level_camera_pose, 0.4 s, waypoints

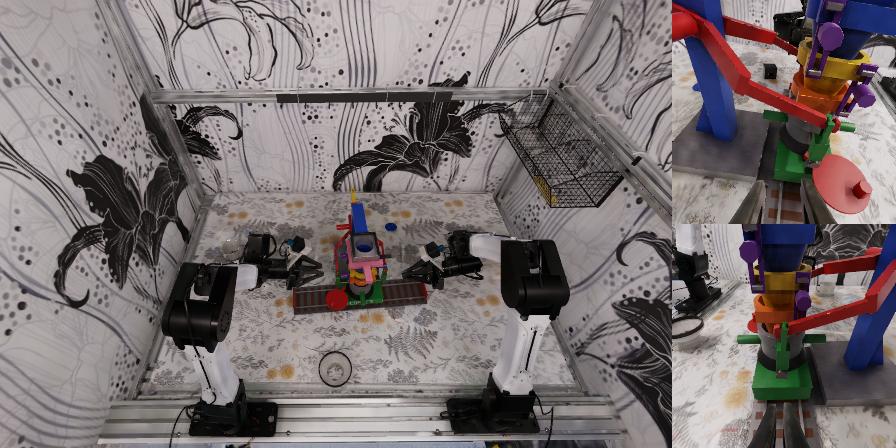R 193 785 465, -97 22 -7, -7 2 100, 7. L -57 777 476, 95 27 13, 18 -14 -97, 26. Camera 897, -1 77 64, 100 1 0
R548696366403522493493502600007 L486694369595527513518486403026

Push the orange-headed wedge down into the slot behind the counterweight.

L480706384574565520549469418027
